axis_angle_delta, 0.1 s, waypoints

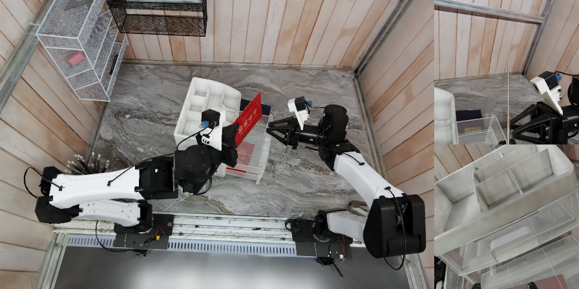R 274 -109 224, 26 95 -16, 86 -30 -42, 31. L 177 15 376, 84 -53 -9, -50 -83 25, 2. Camera -166 42 934, 47 2 -88, 4 -100 0

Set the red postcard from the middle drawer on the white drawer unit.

right position: 0.7 1.1 -4.6; rotation: -0.54 -0.76 0.35 24.9; gripper: 3.1
left position: -0.4 3.4 -1.4; rotation: 0.95 -0.31 -0.02 29.0; gripper: 0.0
